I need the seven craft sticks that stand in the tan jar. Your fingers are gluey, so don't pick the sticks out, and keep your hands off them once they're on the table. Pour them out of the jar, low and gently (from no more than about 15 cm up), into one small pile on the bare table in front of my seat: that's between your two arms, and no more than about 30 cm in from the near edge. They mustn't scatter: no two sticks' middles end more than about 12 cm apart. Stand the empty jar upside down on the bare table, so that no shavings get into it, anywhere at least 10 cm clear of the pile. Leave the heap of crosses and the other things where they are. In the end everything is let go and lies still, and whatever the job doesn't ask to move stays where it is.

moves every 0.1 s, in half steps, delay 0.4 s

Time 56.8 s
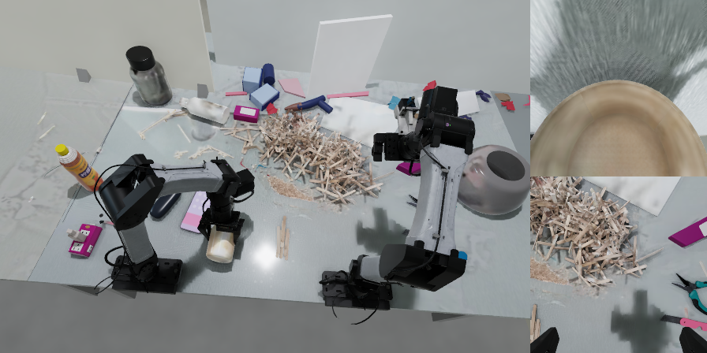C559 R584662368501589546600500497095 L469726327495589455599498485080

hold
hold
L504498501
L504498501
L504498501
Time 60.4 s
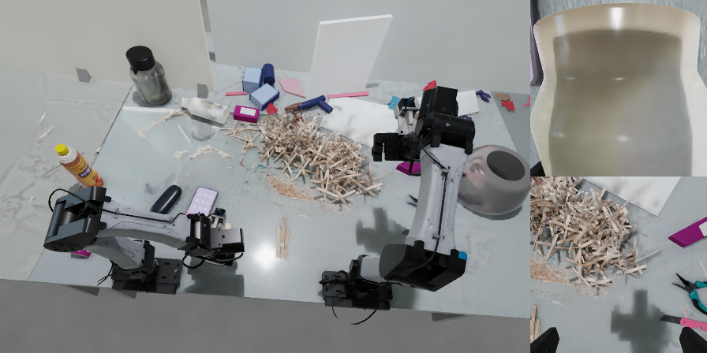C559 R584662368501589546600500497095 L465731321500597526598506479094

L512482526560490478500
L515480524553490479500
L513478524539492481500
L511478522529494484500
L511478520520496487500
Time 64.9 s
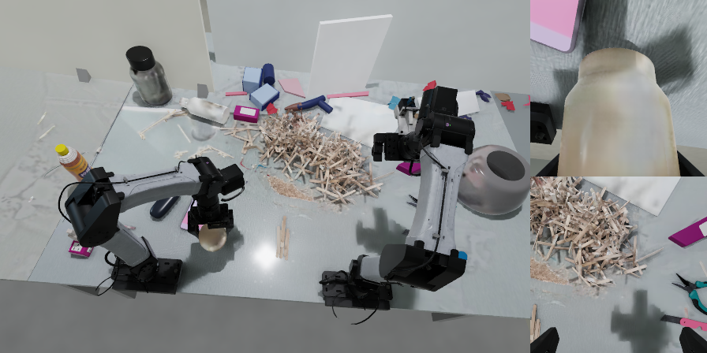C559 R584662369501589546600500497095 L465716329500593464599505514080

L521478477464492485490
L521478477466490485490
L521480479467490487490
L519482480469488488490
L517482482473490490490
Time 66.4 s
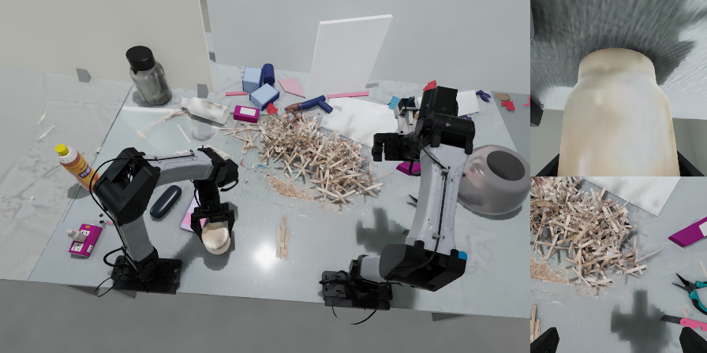C559 R584662369501589546600500497095 L467720327511577437598501519080

hold
hold
hold
L498508500
L498516500
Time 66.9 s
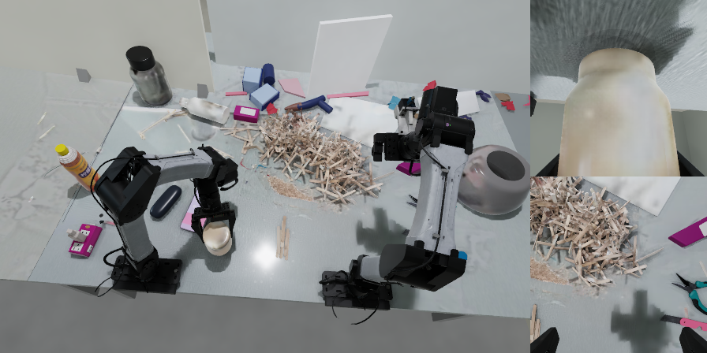C559 R584662369501589546600500497095 L468718326513574434598501521080

L498522500
L500526500
L498526500
L498522500
L498518500502502500516
L498514500502502500516
L498514500502500500515
L495518505506502501500
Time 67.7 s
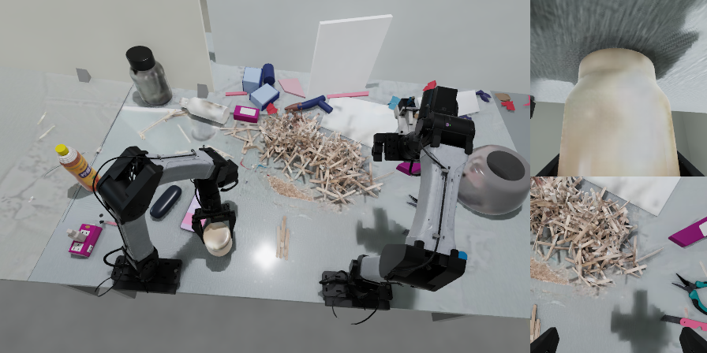C559 R584662369501589546600500497095 L468720326513574434598501521080

L495522509508504501500
L495522509510504501500
L494512513518504504500
L494498517525504506500
L493476521535502509500
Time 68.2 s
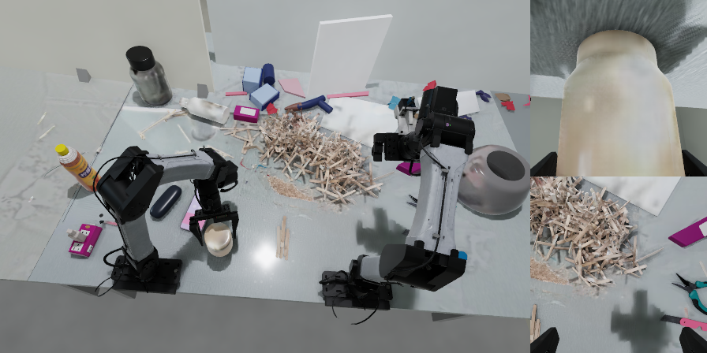C559 R584662369501589546600500497095 L468719325515571432597501522094

L495458523545502508500
L496448526551502511500
L496444530553500512500
L494442529554498516500
L490442527554496516500
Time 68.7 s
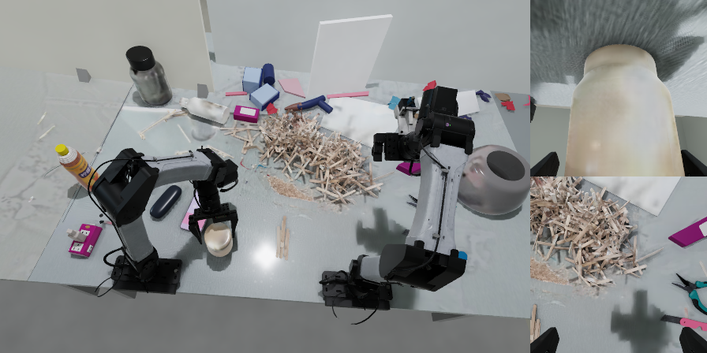C559 R584662369501589546600500497095 L467718327512580441598501521094

L490442525554494516500
L490442527554494516500
L490448527549492513500
L492454527545492512500
L492468525533492509500
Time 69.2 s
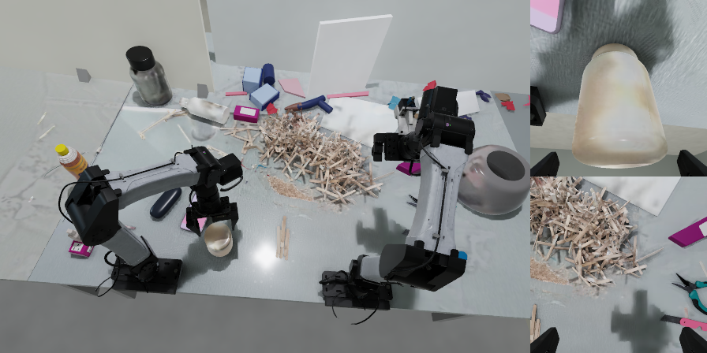C559 R584662369501589546600500497095 L468707329507594468598499518094

L495478523524494503500
L497484520518496501500
L500486516514498498500
L502486514512498498500
L502486512511500495500
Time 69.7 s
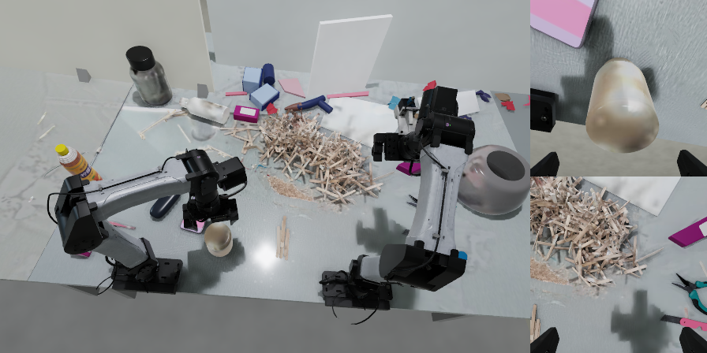C559 R584662369501589546600500497095 L466701331499599486598503520094

L505486511511500495500
L505490509506500497500
L505494507
L503500505
hold
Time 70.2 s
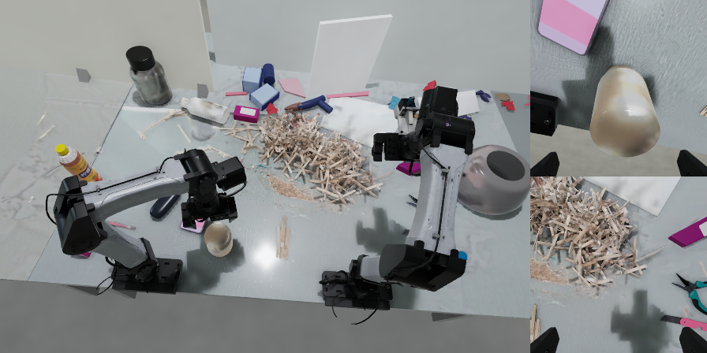C559 R584662369501589546600500497095 L466700332500600491598502521094

hold
hold
hold
hold
hold
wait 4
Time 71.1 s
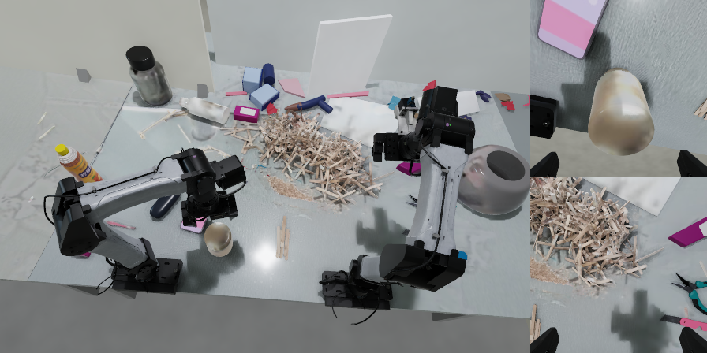C559 R584662369501589546600500497095 L466699333500600493598501521094

hold
hold
hold
hold
hold
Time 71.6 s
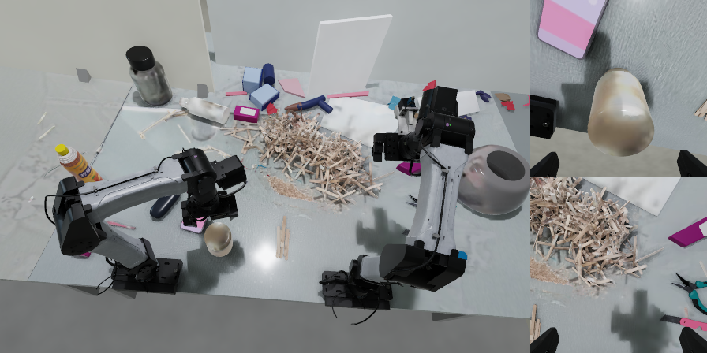C559 R584662369501589546600500497095 L466699333500600493598502521094

done
